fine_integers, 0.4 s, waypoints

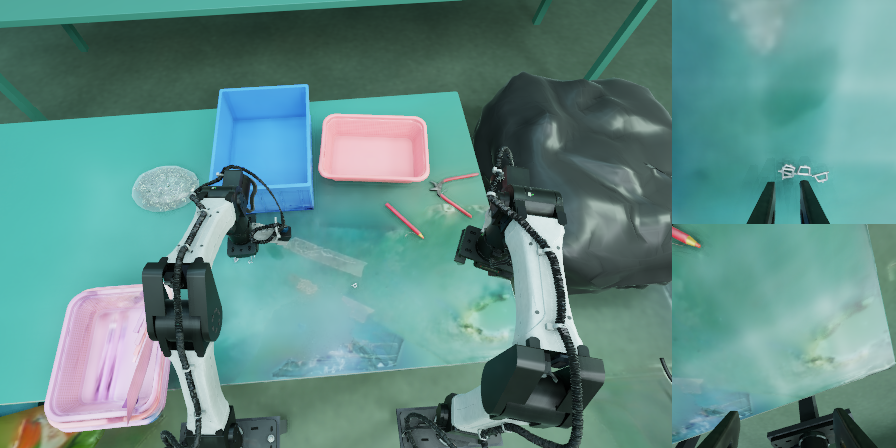R 292 -298 174, 0 1 -100, -42 -91 -1, 59. L 422 200 24, -1 0 -100, -100 -3 1, 17. Camera 47 -16 899, 44 -1 -90, -6 -100 -2
29194,-29823,17412,-30593,6736,102,5936,42245,20007,2446,22529,-21787,-132,1666

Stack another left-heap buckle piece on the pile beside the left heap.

29220,-29812,17430,-30639,6713,104,6040,42209,19745,1611,22527,-21759,-170,1562
